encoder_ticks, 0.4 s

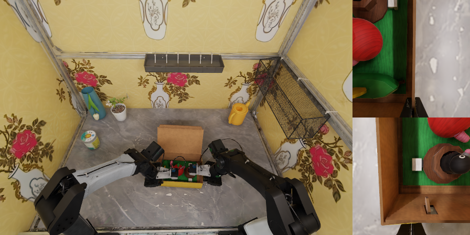R joints 18 86 51 -47 -19 -65, 236 -168 56, 1 35 -94, 100 -8 -2, 0. L joints -42 97 63 -42 17 50, 226 39 66, -2 -37 -93, -100 7 -1, 2. Camera -68 -16 845, 66 -2 -75, -2 -100 1
2258,3029,2623,1515,1829,1310,0,1569,3148,2762,1571,2238,2621,2

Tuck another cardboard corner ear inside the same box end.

2227,2982,2650,1423,1810,1270,9,1570,3148,2762,1571,2237,2621,16
